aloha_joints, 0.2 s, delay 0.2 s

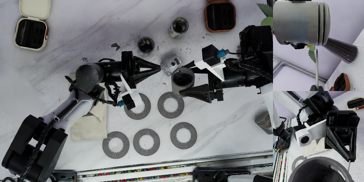R joints 4 106 98 -84 -68 -68, 328 -122 260, -8 93 -36, 92 -7 -39, 57. L joints -28 123 63 74 58 52, 368 -55 200, 5 -99 14, -43 -14 -89, 2. Camera 274 12 865, 5 -2 -100, -1 -100 2
[-0.484, 2.149, 1.101, 1.299, 1.020, 0.913, 0.02, 0.073, 1.844, 1.705, -1.464, -1.195, -1.193, 0.60]

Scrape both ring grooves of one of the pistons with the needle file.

[-0.484, 2.149, 1.106, 1.295, 1.020, 0.913, 0.00, 0.073, 1.844, 1.705, -1.464, -1.195, -1.193, 0.17]
